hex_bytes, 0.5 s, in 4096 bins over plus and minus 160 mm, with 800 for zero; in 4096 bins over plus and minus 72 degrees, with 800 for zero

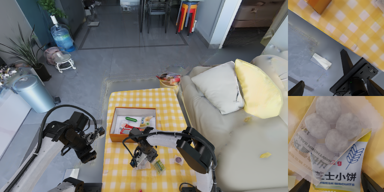R 15 845 301, 0 100 0, -71 0 70, 73. L -270 675 266, 13 99 11, 64 0 -76, 91. Camera 859, 0 73 68, 100 0 0

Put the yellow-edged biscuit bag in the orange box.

7FE804801800800800538800800800800800800002
